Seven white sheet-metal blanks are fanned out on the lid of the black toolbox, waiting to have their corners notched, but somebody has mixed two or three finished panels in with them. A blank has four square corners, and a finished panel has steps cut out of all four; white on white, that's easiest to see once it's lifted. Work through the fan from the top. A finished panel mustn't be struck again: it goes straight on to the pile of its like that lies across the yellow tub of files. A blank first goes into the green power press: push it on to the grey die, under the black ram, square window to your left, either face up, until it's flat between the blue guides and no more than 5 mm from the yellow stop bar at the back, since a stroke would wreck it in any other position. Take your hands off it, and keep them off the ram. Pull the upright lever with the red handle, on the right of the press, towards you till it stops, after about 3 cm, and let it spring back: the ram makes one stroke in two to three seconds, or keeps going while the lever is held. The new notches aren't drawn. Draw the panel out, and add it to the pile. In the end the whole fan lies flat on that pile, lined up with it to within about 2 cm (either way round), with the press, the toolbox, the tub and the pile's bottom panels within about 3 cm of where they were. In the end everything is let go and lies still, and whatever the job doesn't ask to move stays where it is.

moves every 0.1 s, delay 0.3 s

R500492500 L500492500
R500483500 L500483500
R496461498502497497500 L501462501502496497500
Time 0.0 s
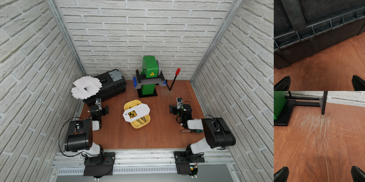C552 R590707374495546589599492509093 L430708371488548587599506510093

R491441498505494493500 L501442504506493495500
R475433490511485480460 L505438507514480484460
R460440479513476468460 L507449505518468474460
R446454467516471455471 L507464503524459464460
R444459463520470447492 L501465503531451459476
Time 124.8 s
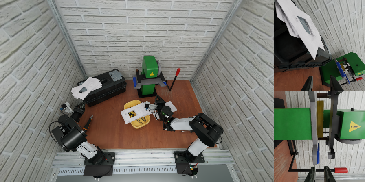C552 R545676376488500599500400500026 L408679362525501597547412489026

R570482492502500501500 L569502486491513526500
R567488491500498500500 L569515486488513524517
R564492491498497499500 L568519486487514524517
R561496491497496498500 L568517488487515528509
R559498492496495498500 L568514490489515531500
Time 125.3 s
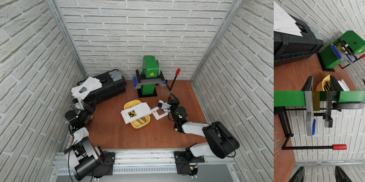C552 R574672374497498600501400498045 L434670358540509591568431477030

R556501492496494499500 L570515492490515534500
R552501492496493500500 L569520493489515537500
R533499494497491500500 L567521495490515538500
R517496498498491500500 L564520497492515538500
R501494503499491500500 L563519497493517537500
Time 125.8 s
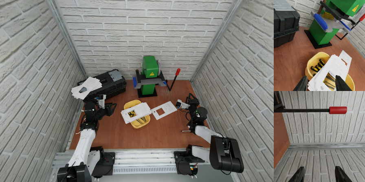C552 R607669371505498600500400498045 L469672354558534574579455458042

R496495504500493500500 L563516497494519535500
R497496504500496500500 L563514498495521532500
R499495504 L564515497495523529500
R501494503 L559523497494520525500
R502493503 L555529497494517522500
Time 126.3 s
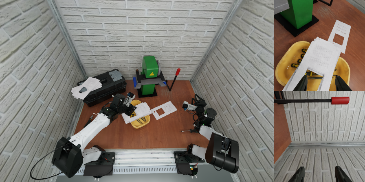C552 R615669369499500600500400500045 L503677352558565550573485434042

R502494503 L551536498494512519500
R502497502 L550538500495509516500
L550538502495507514500
R501502500 L551537504495507513500
L547536505496506511500
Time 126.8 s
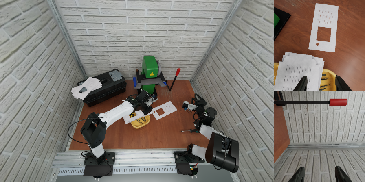C552 R614668370497498600500400498045 L532687352549582530554498416042

L543536504496505510500
L530537502496503509500
L521537503497501507500
L513537503497500505500
L512536505498499504500
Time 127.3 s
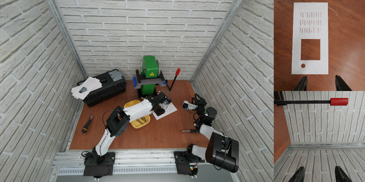C552 R615668370497499600500400499045 L556702354542588522545501410042

L513530507
L514525507
L510515505
L506507504
L503501503
